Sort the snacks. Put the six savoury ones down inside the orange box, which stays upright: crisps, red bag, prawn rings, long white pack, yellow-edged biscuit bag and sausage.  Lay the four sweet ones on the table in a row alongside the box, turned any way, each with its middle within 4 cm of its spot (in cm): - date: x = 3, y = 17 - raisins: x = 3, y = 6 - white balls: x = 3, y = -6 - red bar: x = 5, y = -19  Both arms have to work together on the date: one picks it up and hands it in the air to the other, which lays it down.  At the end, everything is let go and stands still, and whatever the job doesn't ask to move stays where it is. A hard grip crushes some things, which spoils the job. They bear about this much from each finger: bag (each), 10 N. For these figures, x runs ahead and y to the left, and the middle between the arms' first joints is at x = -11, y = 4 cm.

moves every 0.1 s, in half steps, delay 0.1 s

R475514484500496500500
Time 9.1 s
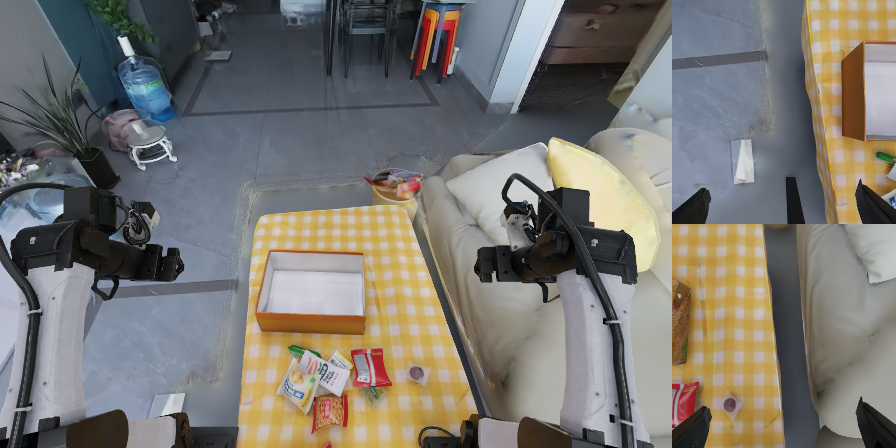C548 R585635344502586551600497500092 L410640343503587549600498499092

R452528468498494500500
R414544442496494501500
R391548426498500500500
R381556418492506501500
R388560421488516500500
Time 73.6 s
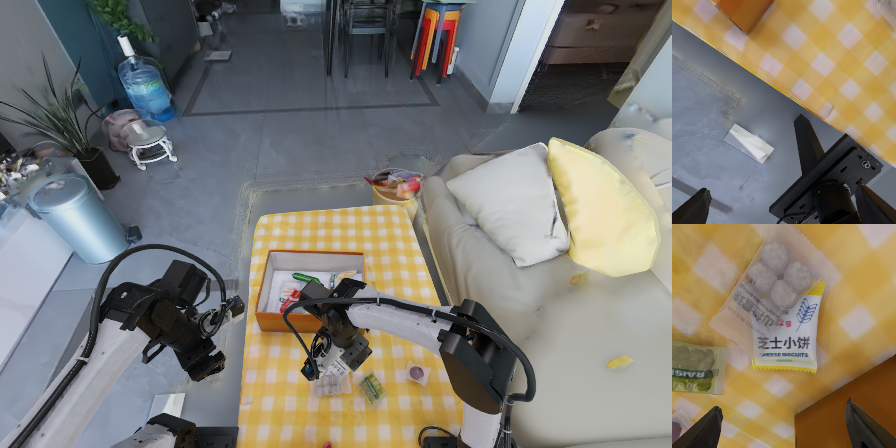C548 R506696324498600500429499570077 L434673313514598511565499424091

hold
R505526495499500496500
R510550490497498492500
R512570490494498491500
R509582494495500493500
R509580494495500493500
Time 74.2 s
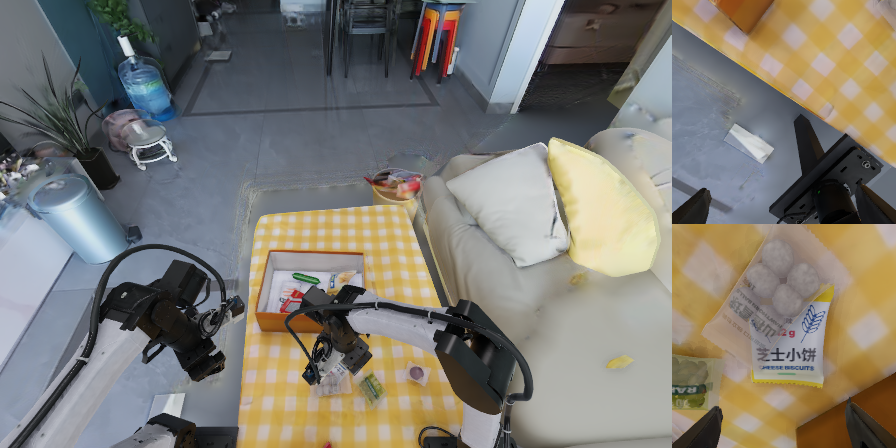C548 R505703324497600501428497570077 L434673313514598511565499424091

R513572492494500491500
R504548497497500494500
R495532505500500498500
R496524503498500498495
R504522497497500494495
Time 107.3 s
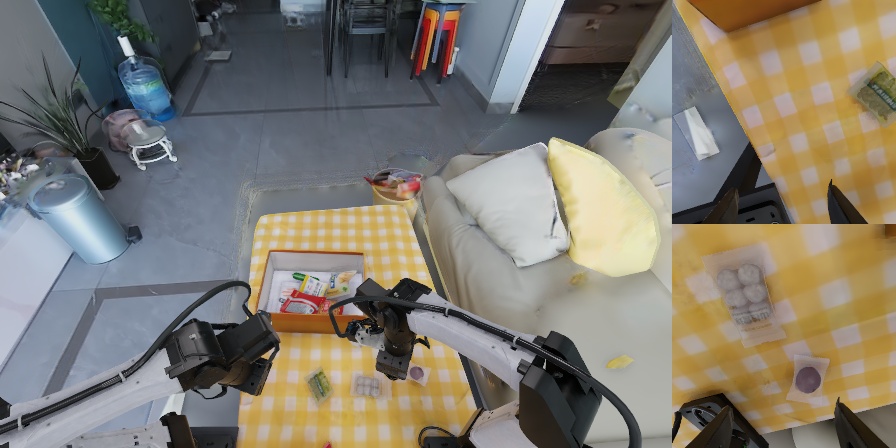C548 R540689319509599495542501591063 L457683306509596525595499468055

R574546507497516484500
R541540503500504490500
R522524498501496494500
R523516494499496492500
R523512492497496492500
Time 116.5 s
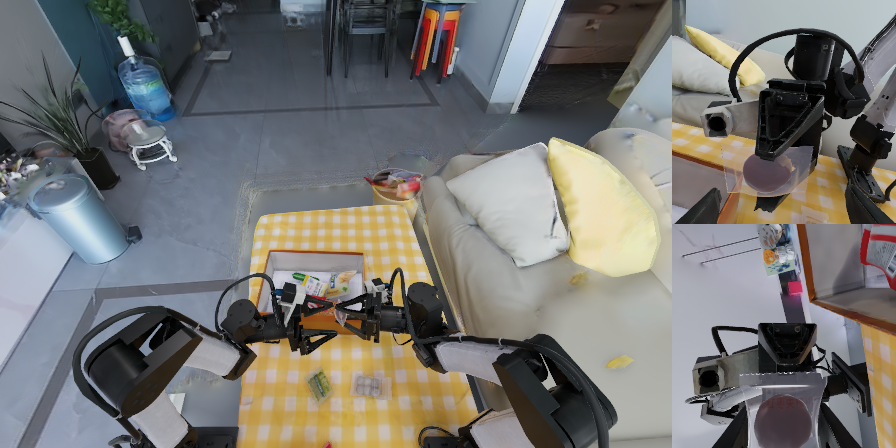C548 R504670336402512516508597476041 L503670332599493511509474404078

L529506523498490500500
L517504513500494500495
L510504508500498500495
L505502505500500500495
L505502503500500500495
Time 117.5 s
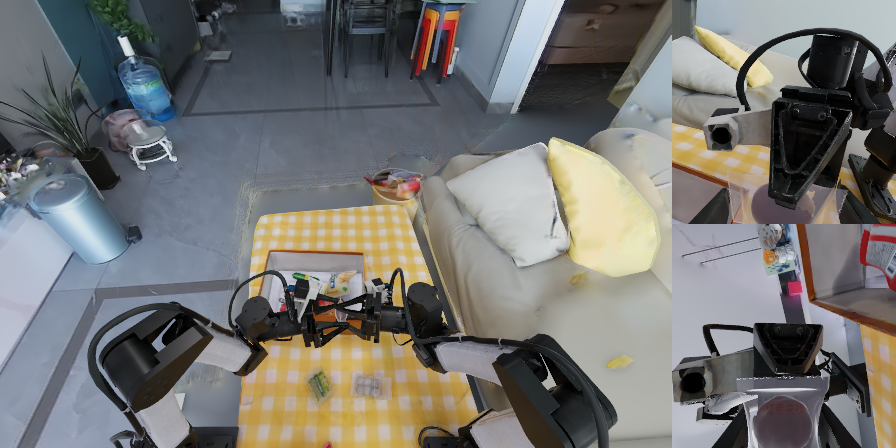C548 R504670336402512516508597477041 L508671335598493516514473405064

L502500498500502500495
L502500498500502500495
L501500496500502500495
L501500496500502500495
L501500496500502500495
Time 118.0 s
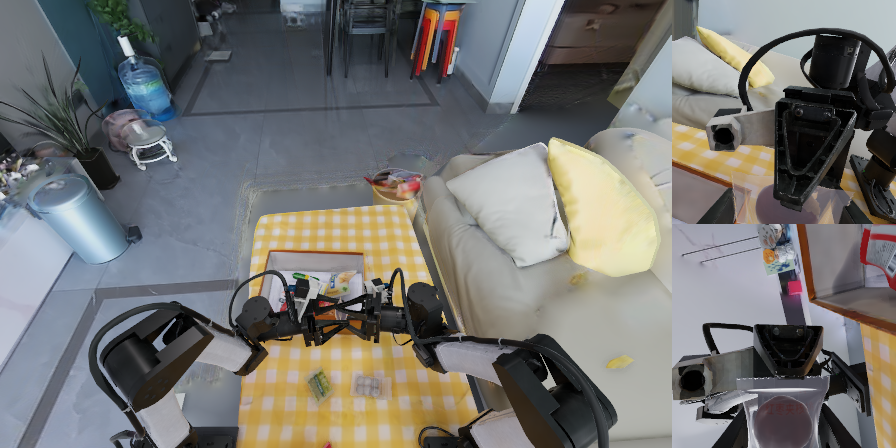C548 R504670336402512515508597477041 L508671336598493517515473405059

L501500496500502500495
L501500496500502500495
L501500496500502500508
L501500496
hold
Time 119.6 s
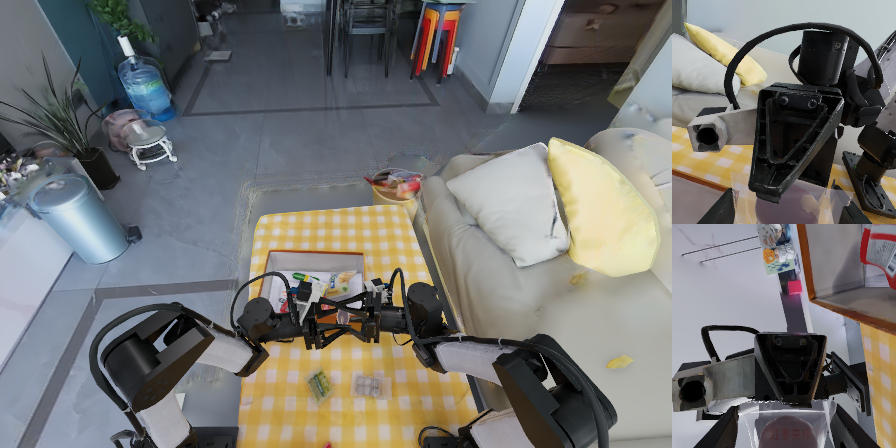C548 R504670336402512515508597477057 L509671333599493512510473404059

L491500518498492500500
L493500516498492500500
R518490501502502500500 L494498513500494500500
R539480501504504501500 L494498513
R558474485509496494500 L469494510498492498500
R571472465512486488500 L446490504498490498500
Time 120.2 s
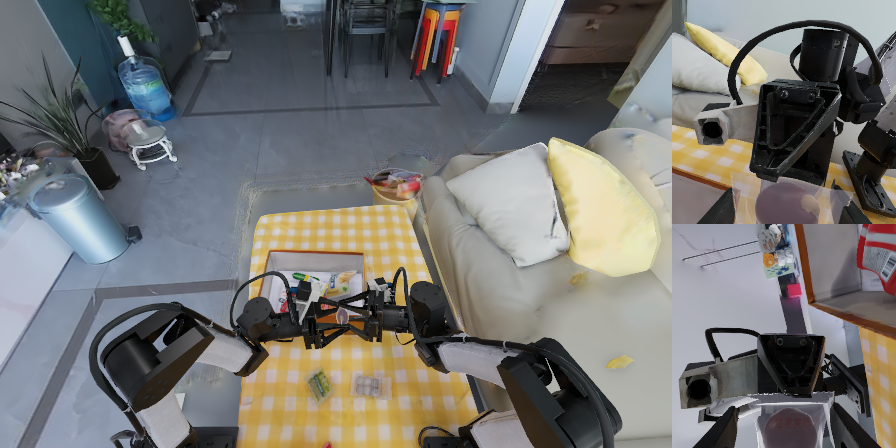C548 R508670337403515518510596474057 L508671334599493514512473404058

R550482420517460470500 L426488483476482500500
R526484387527438459500 L422482463458476502500
R505482379547424457495 L434478463444462506500
R493492392562418460495 L445474479439448511500
R485512397563420456495 L450488483440438519500
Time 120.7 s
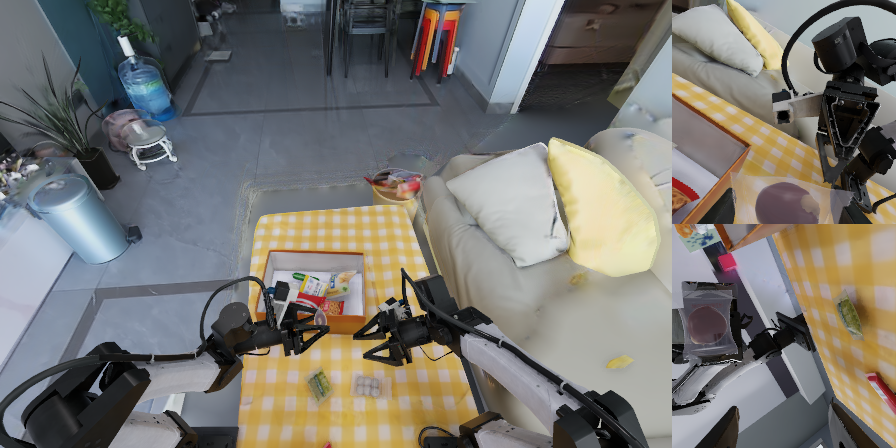C548 R516672314414548483551582475053 L494671329594512532533447422058

R486532403558426449495 L448502483441434525500
R487540405553434444500 L449516489445428532500
R488544411552442440500 L450524493446426538500
R488548413554450439500 L446534492447426542500
R491550418556456439500 L443536488449426544500
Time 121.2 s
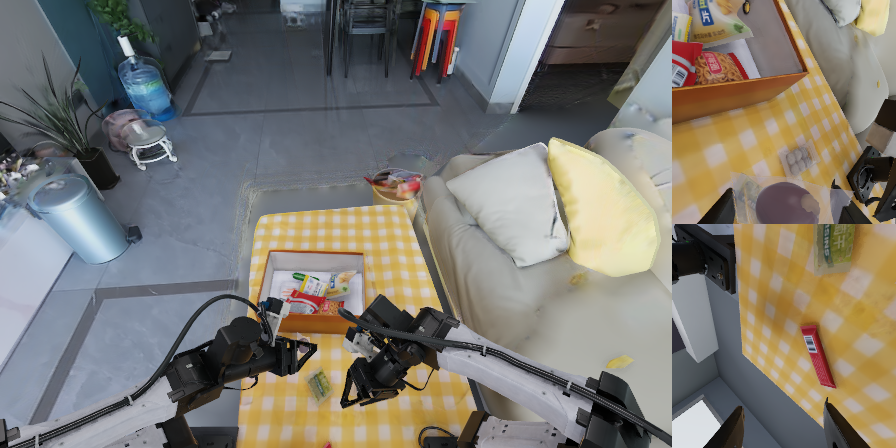C548 R510679288454582466575557535049 L483682318565562545576442471058

R492554422558466441500 L441542486449428544500
R489558429563470444500 L441550486447430544500
R492566445560478452500 L444562482443440545500
R495572460558484461500 L453574476439452544500
R503562491544498476500 L458596471440466537500
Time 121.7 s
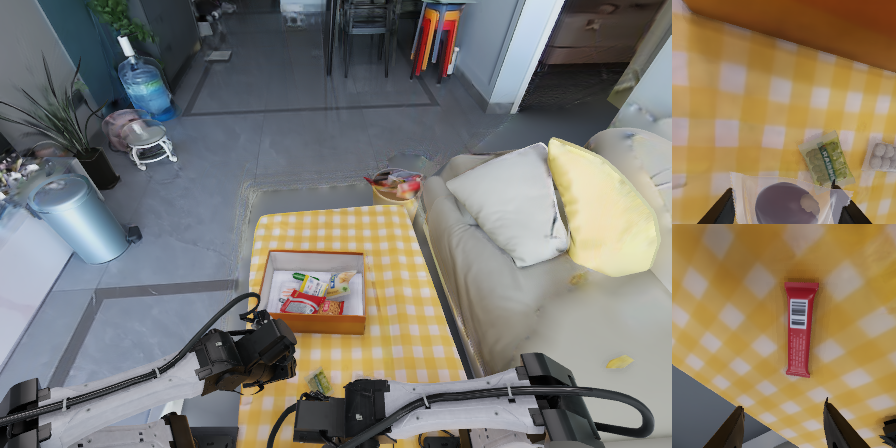C548 R506692266496599489568510573049 L469696312514595526595479523058

R506548511530506488500 L459614465441476531500
R500518522516512499500 L474598466457488518500
R500504520511512502500 L484582468471496509500
R503502516506510501500 L498556478486500501500
R504502511504508499500 L499540482490502500500
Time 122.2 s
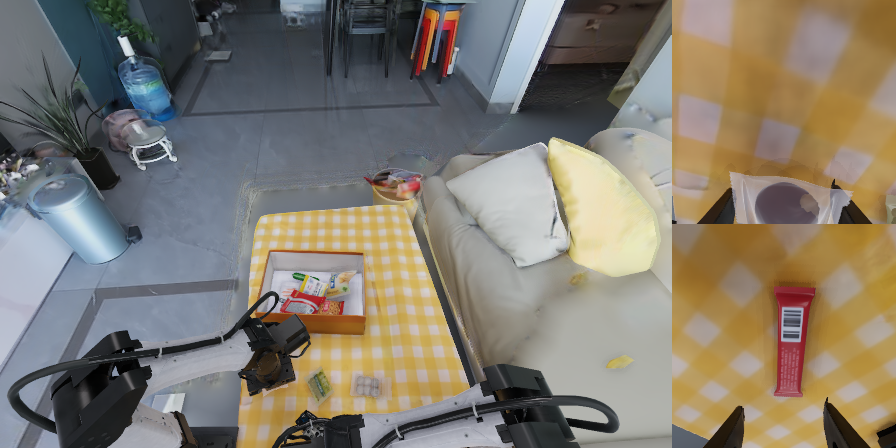C548 R506696267500600500568500573049 L465713309500600503594499535058

R506502509504508499500 L498522488494502499514
R507502507502508500500 L498512490496502499513
R507502507502508498500 L496508491496502501507
R507502507502506498500 L496510491
R507502507502506498500 L494510491
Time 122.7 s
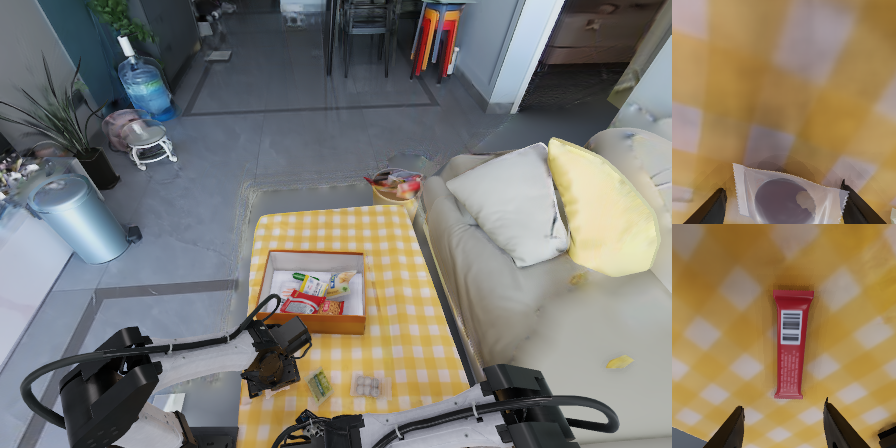C548 R506696267499600501569500572049 L466714308501600502594498535071

R507502507 L494510491
R505500505 L496510491
R503498504 L494510491
L494510491
L494508491
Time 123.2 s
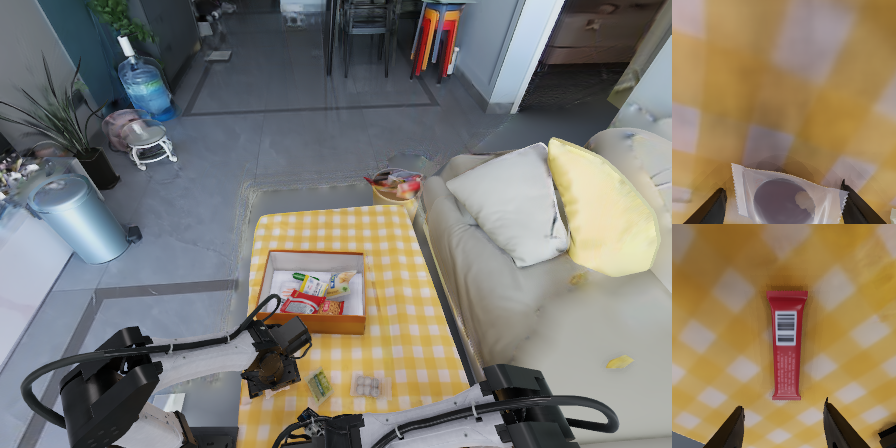C548 R506697267500600501570499571049 L466715308501600501594499535071

L497506494
L497502496
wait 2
R509522503502500498500 L507478503503500495500
R517546505501500494500 L514456508505502493500
R517566505501500494500 L509426506509504492500
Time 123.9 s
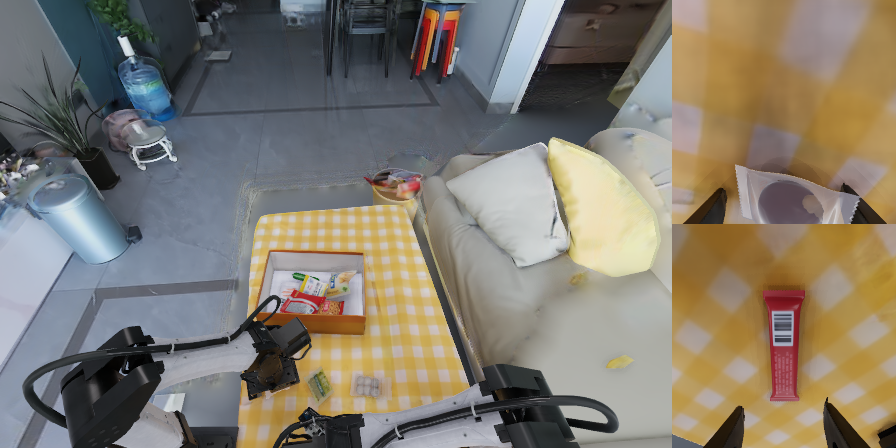C548 R507699268501600502571498571048 L465715307500600500594500534071

R511574504 L510398510512508490500
R509570503501500494500 L492376514523526490500
R511560502501500492500 L472370511527544491500
R498540500500500498500 L453382521530568495500
R489526498500498502500 L449398534530584497500
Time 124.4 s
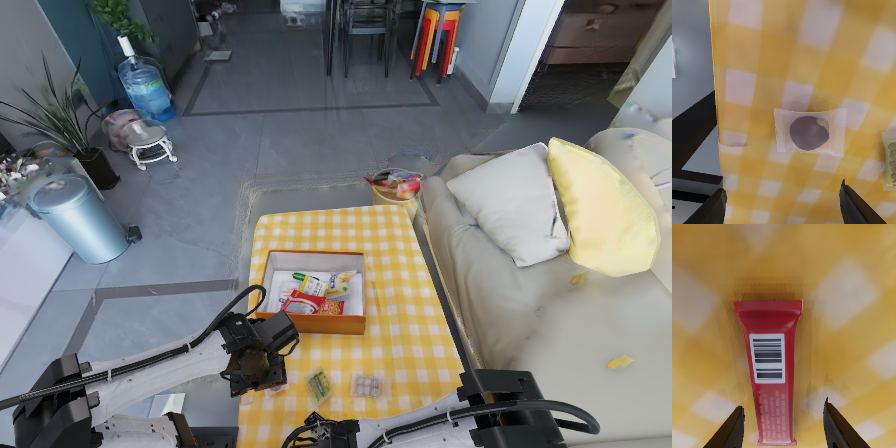C548 R508710268501600502571498570048 L459696304503600505598496517071

R491516497500498502495 L440416541528596499500
R500514498500498498495 L438426540527604501500
R504514499501498496495 L436426538525608502500
R504514499501498496495 L435424534524614500500
R502514500501498496495 L441422531518608499500
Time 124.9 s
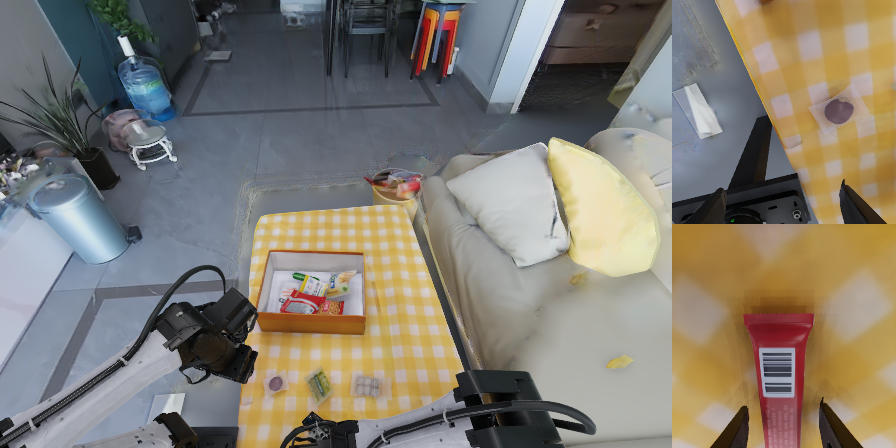C548 R507711268498600502571500570042 L444685309507599512595497469071

R504514497 L448424526516604497500
R502510498 L467434518513580496500
R502506498 L480444512511558496500
R500502498500498500495 L496464503508538497500
R500502498500500500495 L506478499506524497500
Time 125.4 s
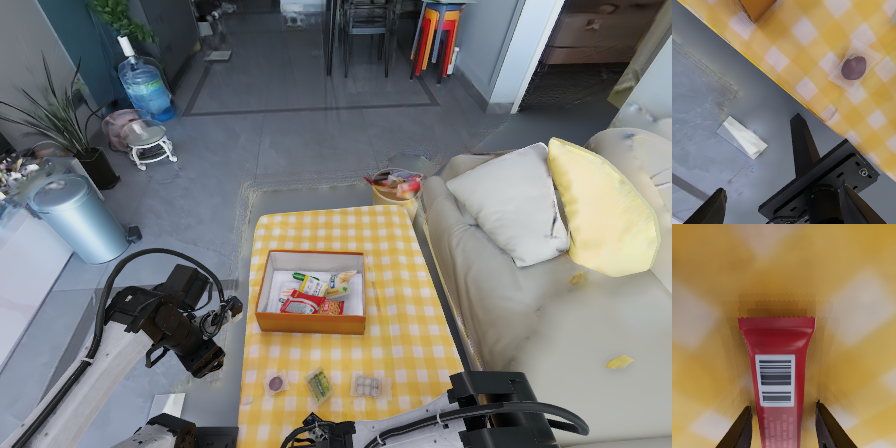C548 R507712268500600502571499570036 L433675313512599510569499428071

R491484497499500504495 L508482499503514495500
R483466497499500508495 L506482499503506495500
R486440499499500508495 L506482501503504495500
R479412498498500511495 L505482503
R479410498498500511495 L504482501
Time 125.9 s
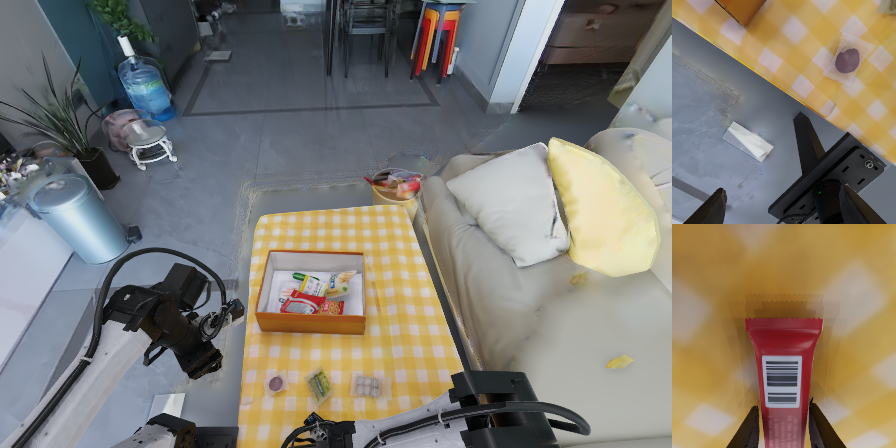C548 R508710269503600502571496570029 L433675312513599509565498424071

R483424497497500509495 L504482501
R489452498499500506495 L503484504
R487466496497500509508 L503488504
R483470497498500511500 L500492502
R483470497498500511500 L500496500
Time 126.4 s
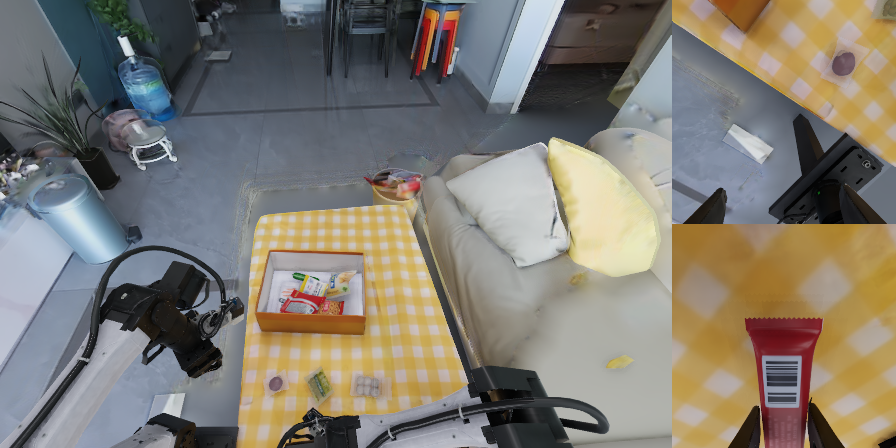C548 R508703269504600503571496570028 L434674313515598510565498424071

R483470497498500511500
R483470497498500511500
R485474497497500509500
R491486497
R498496498
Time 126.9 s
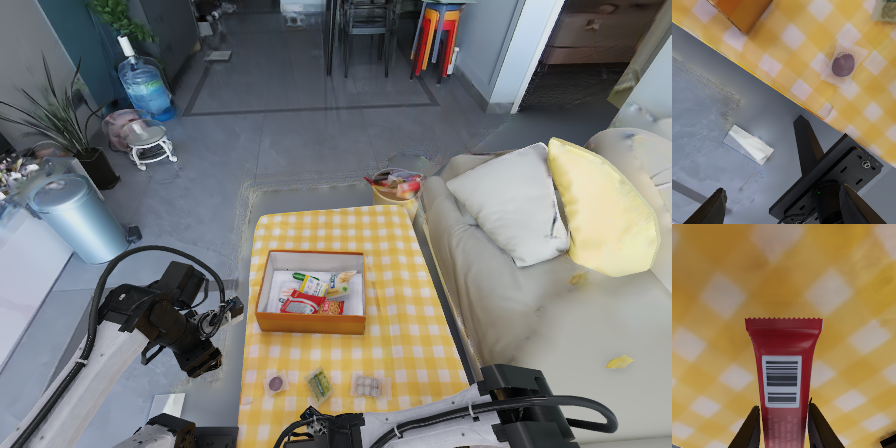C548 R506699268499600502571499570028 L434673313515598511565499424071

hold
hold
R514482512
R525466524500504500500
R556462561
R583468589499504504500
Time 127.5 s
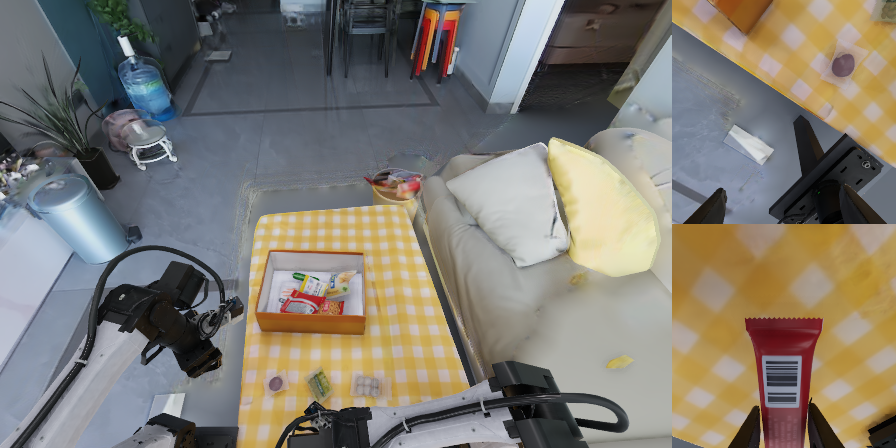C548 R510694272499600502573499568028 L434673313515598511565499424071

R615488607
R625504607499494494500
R627518605499490492500
R626524603499486492500
R627542595494480489500
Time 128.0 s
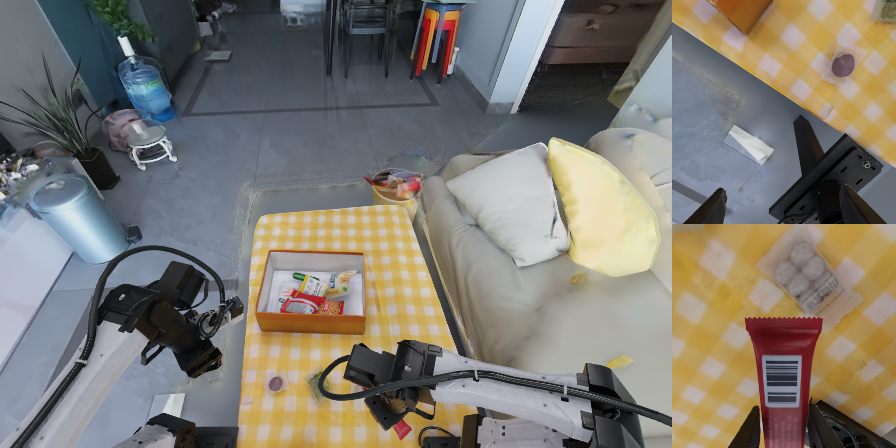C548 R534690298497600504580500560028 L434673313515598511565499424071

R626558589490474488500
R607584566488470488500
R585600552489468494500
R556600518489470494500
R534590496489474494500
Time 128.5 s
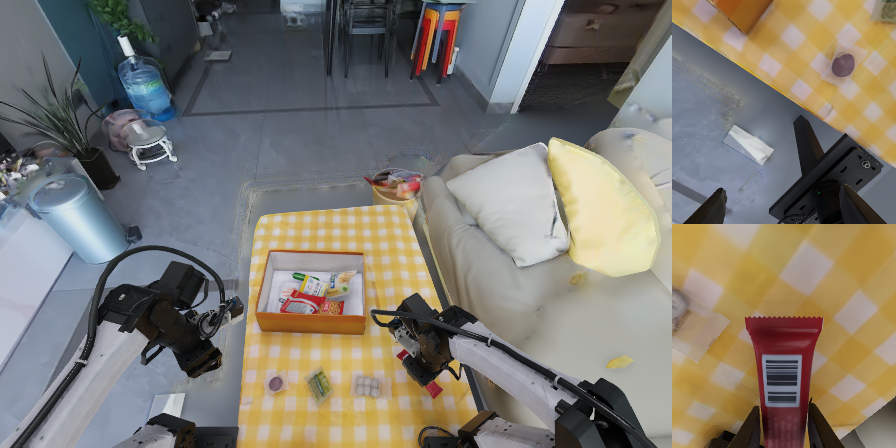C548 R552701315500600503578498562028 L434673313515598511565499424071

R516568485491480496500
R509552484491488496500
R508530488495492497518
R507518493496496499518
R506514491496498499510
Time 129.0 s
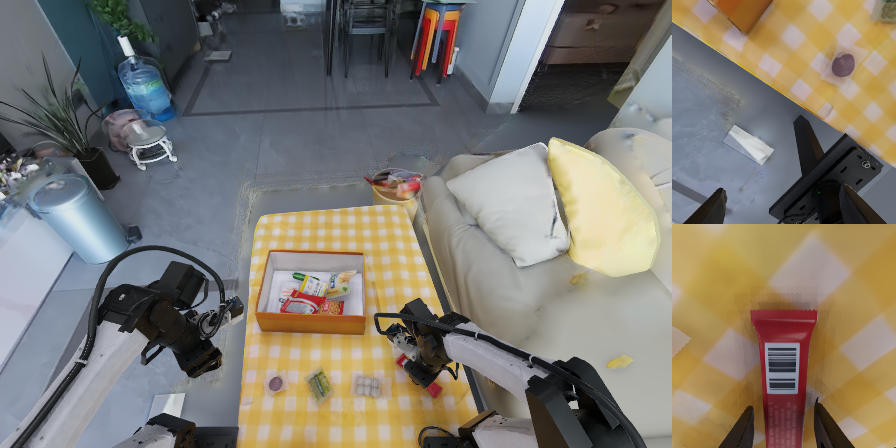C548 R554710317500600503571498570045 L434673313515598511565499424071

R506514491
R506514491
R506514491
R506514491
R508514486
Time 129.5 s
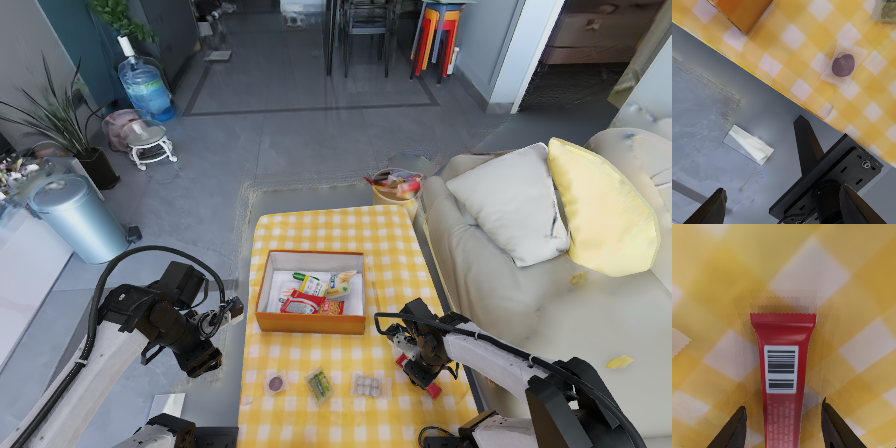C548 R554710317500600504571498570046 L434673313515598511565499424071

R506512489
R503508493
R501504496
hold
hold
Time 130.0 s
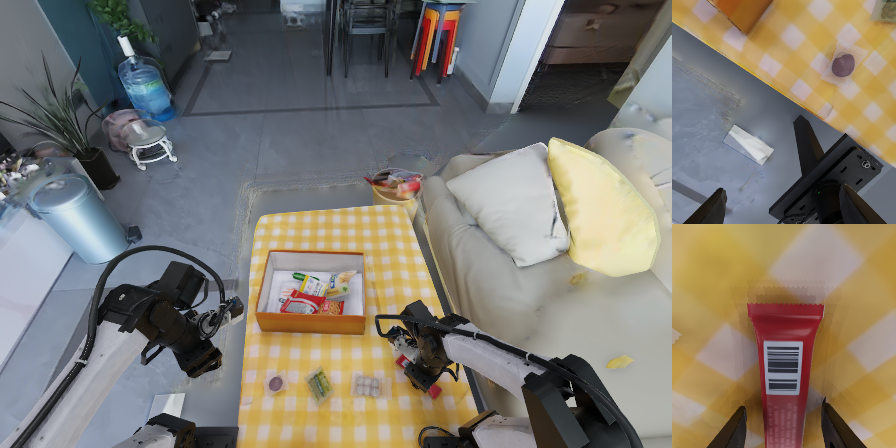C548 R555712316501600502571498570046 L434673313515598511565499424071

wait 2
R494478509505500503500
R491454516509500504500
R487420521509500506500
R485394527513500506500
R486378525511500506540
R489370518509500506540
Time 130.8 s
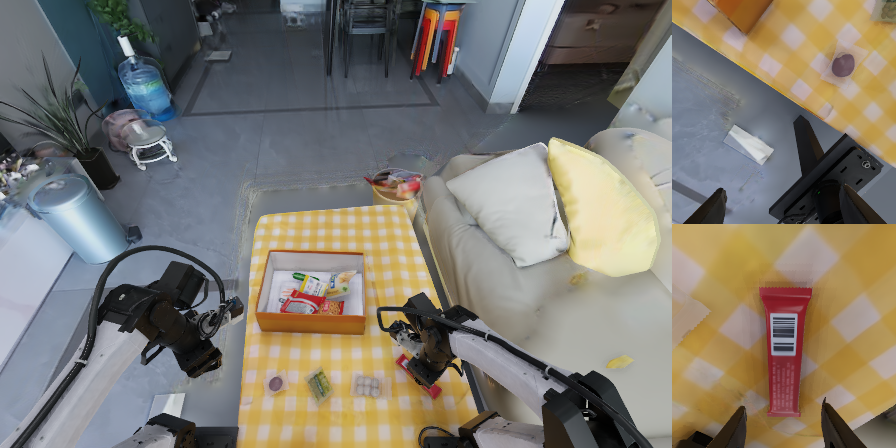C548 R555701316501600501571498570056 L434673313515598511565499424071

R492402512507500503525
R495436507504500501507
R498468500
R497480505
R494482509
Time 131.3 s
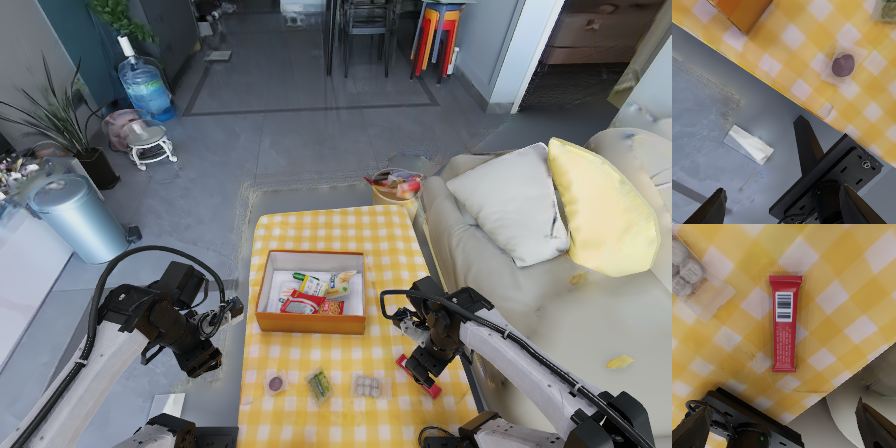C548 R555688315501600500571499570091 L434673312515598511565499424071

R494482509
R494482509
R495484507
R497488505
R498492502
R498494502
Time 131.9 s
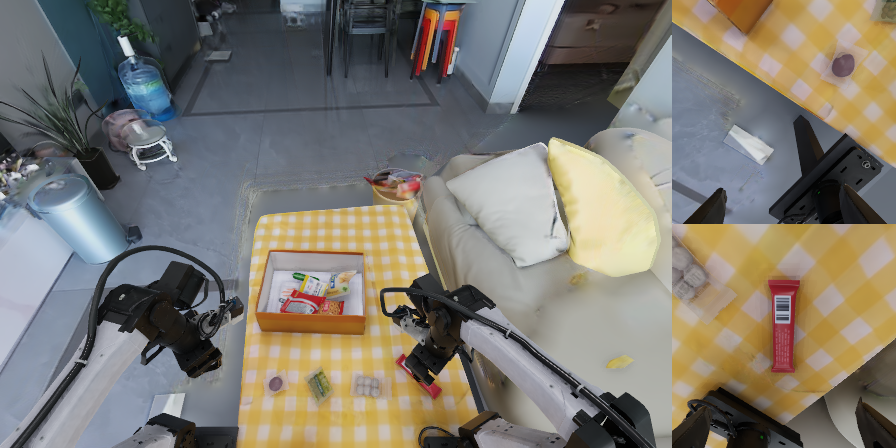C548 R554686316501600502571498570091 L434673312515598511565499424071

hold
hold
hold
hold
hold
hold
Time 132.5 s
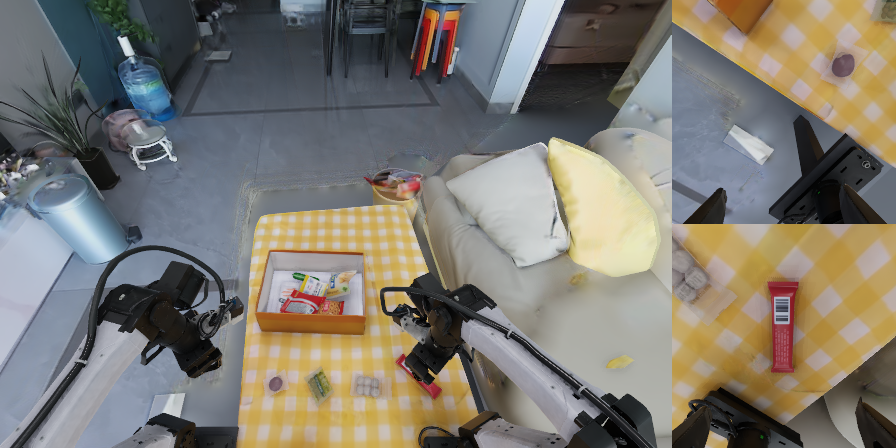C548 R554685316500600502571498570091 L434673312515598511565499424071

hold
hold
hold
hold
hold
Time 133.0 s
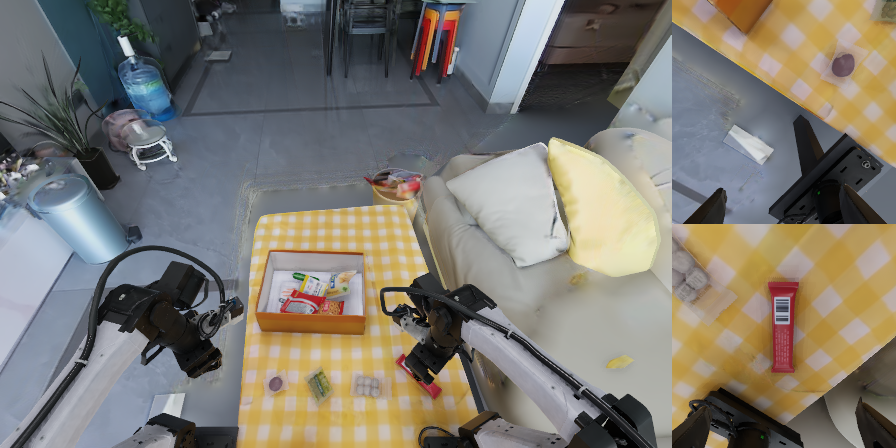C548 R554685316500600502571498570091 L434673312515598511565499424071

hold
hold
hold
hold
hold
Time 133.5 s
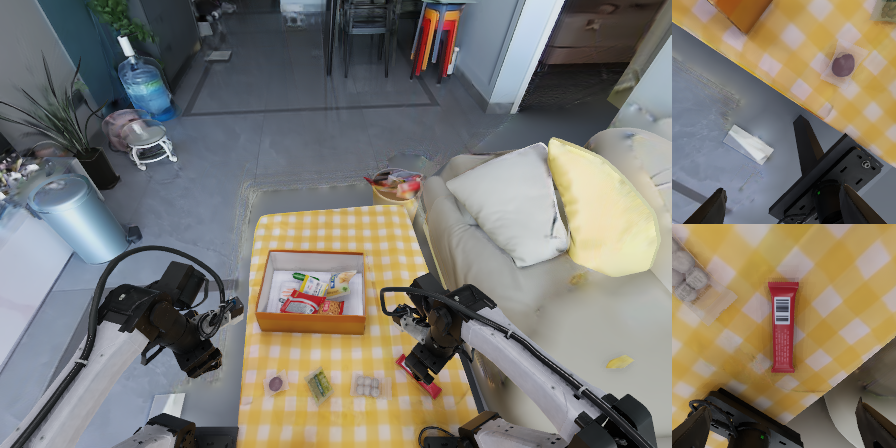C548 R554685316500600502571498570091 L434673312515598511565499424071

done
